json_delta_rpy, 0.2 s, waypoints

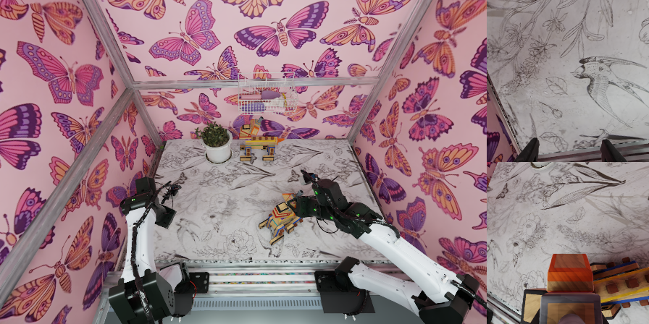R 226 -120 216, 53 49 -69, 26 -87 -42, 31. L 205 377 146, 24 9 -97, -33 -93 -17, 49. Camera -121 59 908, 62 1 -79, -1 -100 -2

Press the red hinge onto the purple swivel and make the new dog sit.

{"right": {"position": {"x": 3.8, "y": 4.2, "z": 21.4}, "rotation": {"roll": 3.5, "pitch": -3.2, "yaw": 1.5}, "grip": 0.00}, "left": {"position": {"x": 0.1, "y": 0.0, "z": 0.1}, "rotation": {"roll": -0.1, "pitch": 0.3, "yaw": -0.8}, "grip": 0.54}}
